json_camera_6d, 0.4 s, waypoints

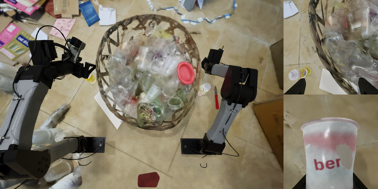R 462 -207 934, 38 -28 88, 81 56 -17, 56. L -253 -144 621, 39 -35 85, 86 46 -21, 82. Camera 964, -1 -25 -97
{"right": {"position": [0.462, -0.207, 0.934], "rotation": [0.450, -0.776, -0.442, 0.808, 0.565, -0.168], "gripper": 0.056}, "left": {"position": [-0.253, -0.144, 0.621], "rotation": [0.322, -0.817, -0.479, 0.862, 0.462, -0.209], "gripper": 0.082}}

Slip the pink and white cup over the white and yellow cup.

{"right": {"position": [0.461, -0.184, 0.879], "rotation": [0.765, -0.621, -0.168, 0.642, 0.757, 0.123], "gripper": 0.054}, "left": {"position": [-0.253, -0.144, 0.620], "rotation": [0.322, -0.816, -0.480, 0.862, 0.463, -0.208], "gripper": 0.083}}
